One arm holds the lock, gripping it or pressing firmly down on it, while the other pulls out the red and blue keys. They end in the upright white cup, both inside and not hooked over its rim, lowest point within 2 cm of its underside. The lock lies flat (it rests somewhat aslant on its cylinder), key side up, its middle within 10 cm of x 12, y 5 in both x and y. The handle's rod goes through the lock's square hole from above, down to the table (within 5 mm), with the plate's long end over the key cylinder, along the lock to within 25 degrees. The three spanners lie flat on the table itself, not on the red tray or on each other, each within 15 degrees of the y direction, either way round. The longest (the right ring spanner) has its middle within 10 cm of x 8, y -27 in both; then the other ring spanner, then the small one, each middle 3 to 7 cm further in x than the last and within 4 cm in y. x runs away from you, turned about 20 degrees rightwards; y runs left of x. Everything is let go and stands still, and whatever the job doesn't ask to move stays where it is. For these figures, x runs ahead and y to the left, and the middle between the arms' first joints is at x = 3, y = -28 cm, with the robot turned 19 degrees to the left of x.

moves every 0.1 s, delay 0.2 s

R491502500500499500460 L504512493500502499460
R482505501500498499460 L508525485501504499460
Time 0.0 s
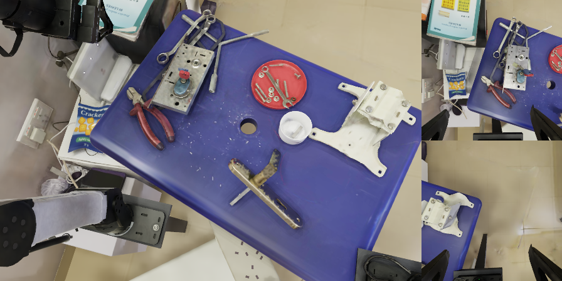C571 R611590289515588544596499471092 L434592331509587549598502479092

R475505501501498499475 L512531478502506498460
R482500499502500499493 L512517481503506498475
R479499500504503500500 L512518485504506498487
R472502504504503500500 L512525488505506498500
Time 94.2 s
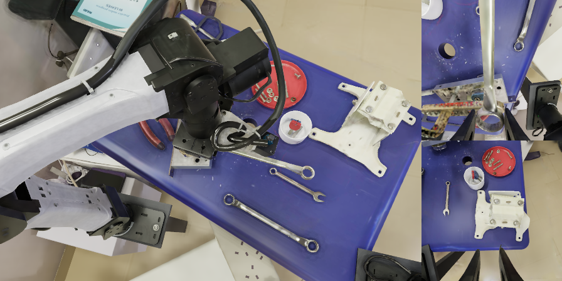C571 R578614295452581534558500582020 L486627295508600498464501407031

L516515480498509500500
R500501500 L515516482498508499500
L518520484499507498500
L521528481499509499500
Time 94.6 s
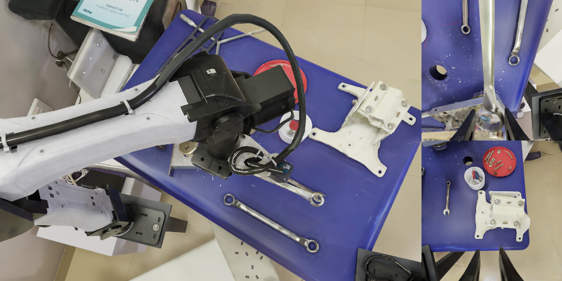C571 R578614295452581534557500582020 L493634289508600497455501411031

L512519485498506500500
R499501499 L510520489498505500500
L512522493499503498500
R499502498 L512526492499504499500
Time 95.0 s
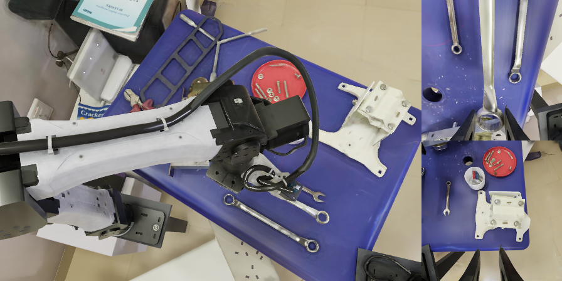C571 R578614295452581534557500582020 L499644286508600496449501414031

R500502499 L505516492498503500500
L504512494
R500500499 L505510496499502498500
L504512496
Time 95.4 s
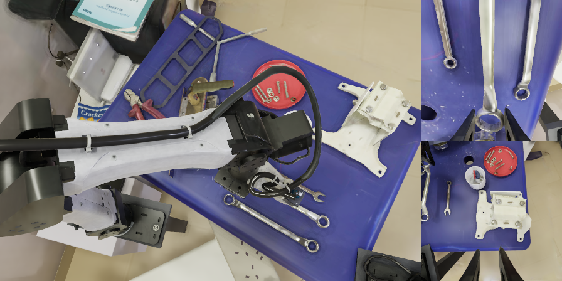C571 R577614294451581533557501582020 L501652285508600496448501415031

R500500499 L503510495
L503507496499502498500
R500499500 L503503496499502498500
R499499500500500500500 L503503496
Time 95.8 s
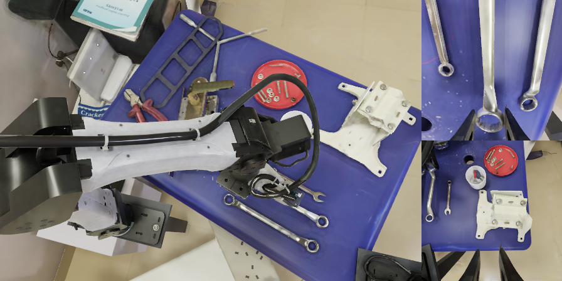C571 R577615294451581532557501582020 L501656285508600496448501415031

L504504496
L504505496500502498500
R500500499 L504505496
L504501496
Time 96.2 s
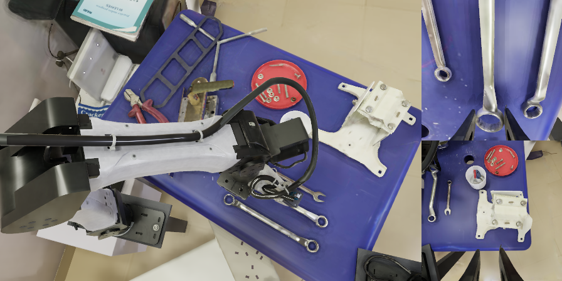C571 R577615294451581532557501582020 L502659285509600497448502415031

L503499496
L502498496
L502498496
L502498496
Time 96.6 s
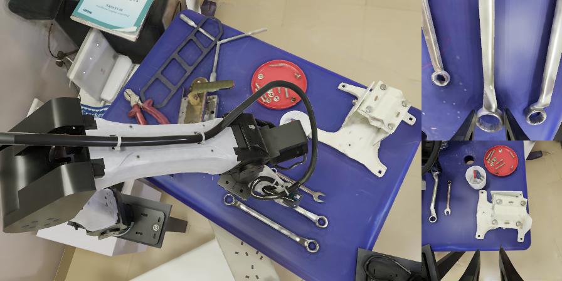C571 R577614294452581533557501582020 L502660285510600497448502415031

L502498496
L502498497
L502498498
L502498499
L502498499
L502498499
L502498499
L502498499
L502498499
L501498500
L501498500
L502498500
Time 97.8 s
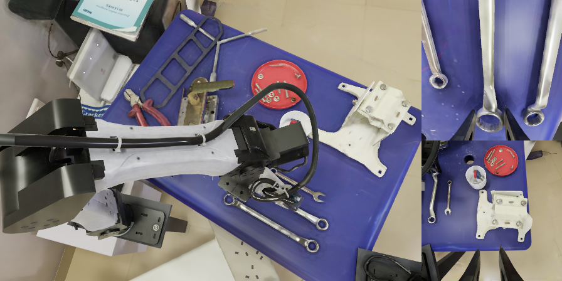C571 R577615294451581533557501582020 L502660284510599496447502415031

L502498501
L502498501
L502498501
L502498501
L502498501
L502498501
L501498501
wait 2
L501499501500500499514
L501499500500500499508
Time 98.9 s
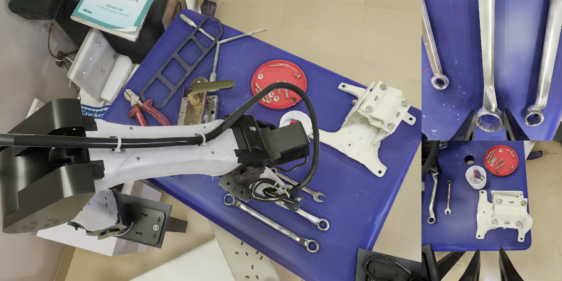C571 R577615294451581533557501582020 L503660284510599496447502415031

L505490502501500497500
L510482504502500494500
L513475505503500492500
L512473505503500493500
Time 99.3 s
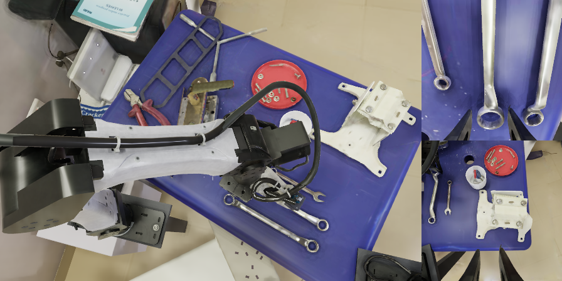C571 R577615294451581533557501582020 L504659284512599496447503416039

L506463503502500496500
L502454501
L504442500501500496500
L506436499502500496500
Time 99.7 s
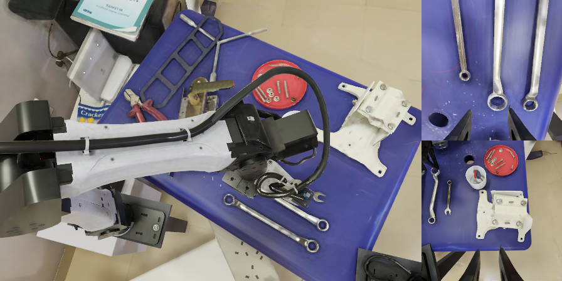C571 R577615294451581533557501582020 L506646285515599497447506416039

L501449496500500501500
L496464493498499507500
L497484495498499506500
L502500498499499504500
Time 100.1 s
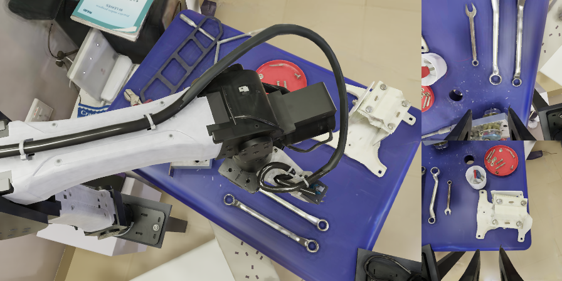C571 R577615294451581533557501582020 L506628284515599497446506416039

L502509500499498503500
L501509500500498504500
L501508499500498503500
L501508499500498503500
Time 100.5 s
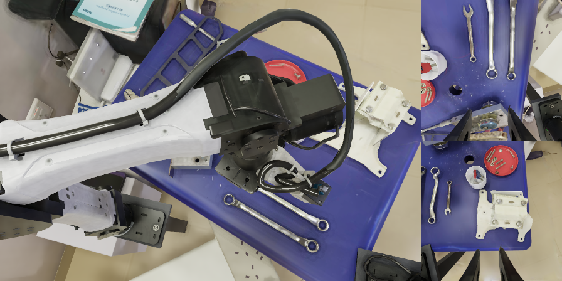C571 R577615294451581533557501582020 L505624283513599496445504416039

L500506500
L499504501
L499503501
L499502501
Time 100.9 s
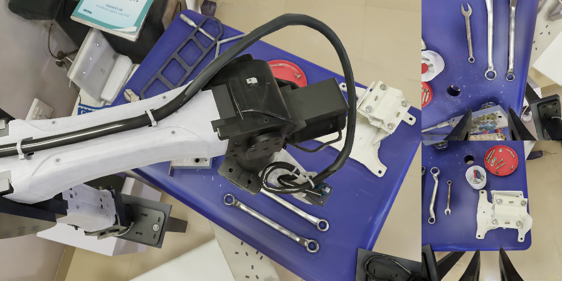C571 R577615294451581533557501582020 L506625283511599496446502416039

L499502501
L499502501
L499502501
hold
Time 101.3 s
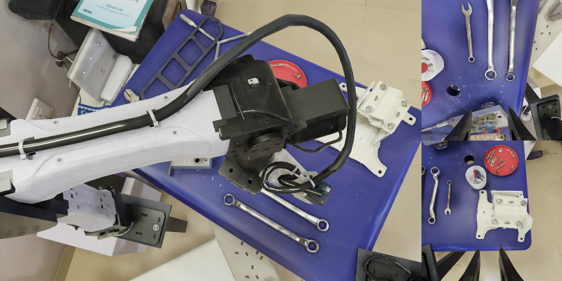C571 R577615294451581533557501582020 L506626283511599496447503415039

hold
hold
hold
hold
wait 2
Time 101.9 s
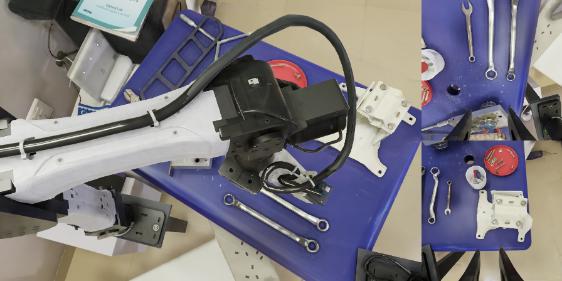C571 R577615294451581533557501582020 L505626283511599496447503415039

hold
hold
hold
hold
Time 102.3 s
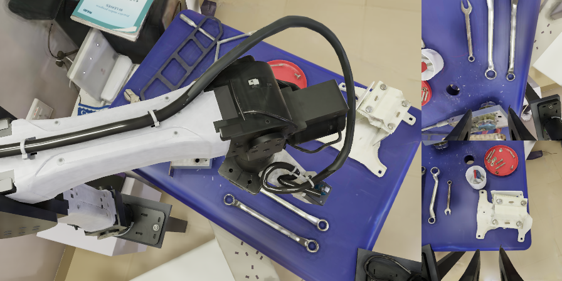C571 R577615294451581533557501582020 L505626283511599496447503415039

hold
hold
hold
hold
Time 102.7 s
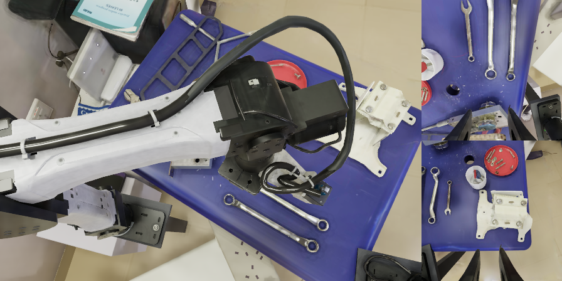C571 R577615294451581533557501582020 L505626283510599496447503415039

hold
hold
hold
hold
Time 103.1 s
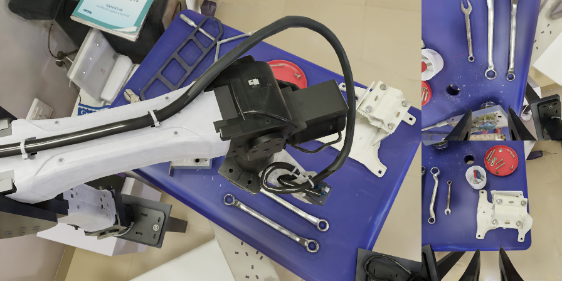C571 R577615294451581533557501582020 L505626283510599496447503415039

done
